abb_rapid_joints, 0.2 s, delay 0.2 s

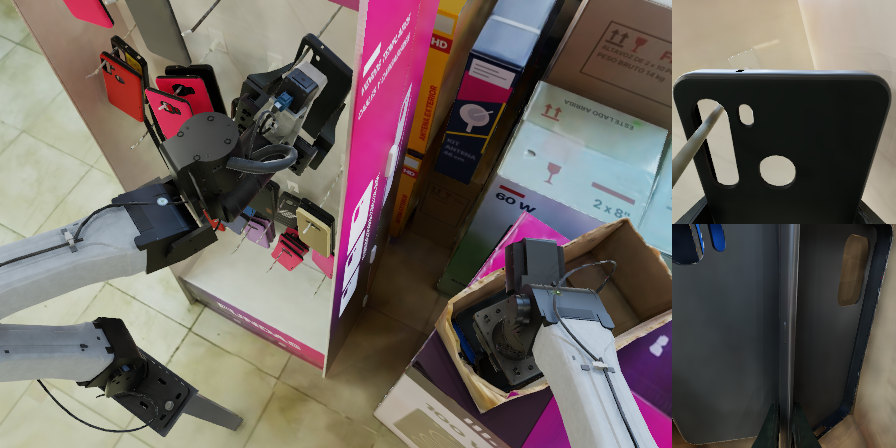R joints 28 109 80 -57 3 61, 328 -149 57, 8 -1 -100, -55 -83 -4, 10. L joints -22 69 48 20 -21 19, 399 214 325, 100 -2 -2, -2 -94 -33, 75. Camera 65 -33 809, 37 24 -90, 54 -84 0
T_ROB_R: MoveAbsJ [27.5,108.9,79.7,-56.8,2.5,60.9], vmax, fine, tool0;
T_ROB_R: g_MoveTo 9.9;
T_ROB_L: MoveAbsJ [-22.0,68.8,47.7,19.8,-21.0,18.7], vmax, fine, tool0;
T_ROB_L: g_MoveTo 75.4;

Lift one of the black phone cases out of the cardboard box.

T_ROB_R: g_MoveTo 5.7;
T_ROB_L: MoveAbsJ [-22.0,68.8,47.9,19.8,-21.0,18.7], vmax, fine, tool0;
T_ROB_L: g_MoveTo 63.4;
